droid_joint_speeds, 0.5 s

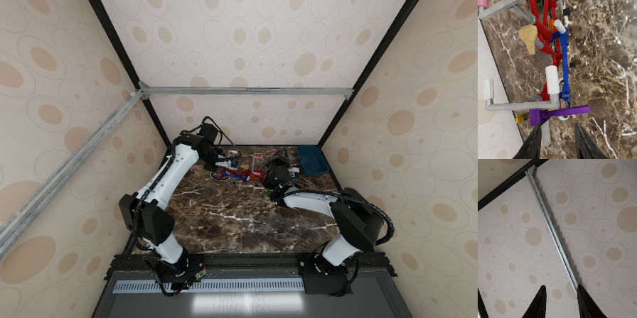R joints 42 99 53 66 68 99, 407 -150 303, 89 -45 12, 30 36 -88, 32. L joints -20 99 102 -69 12 88, 367 133 248, 30 -34 -89, -88 27 -40, 34. Camera -55 63 793, 65 -1 -76, -1 -100 1

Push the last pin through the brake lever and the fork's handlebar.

[-0.25, 0.02, -0.08, 0.06, -0.06, -0.02, 0.65, -0.35, -0.13, -0.22, 0.23, -0.26, -0.18, 0.74]
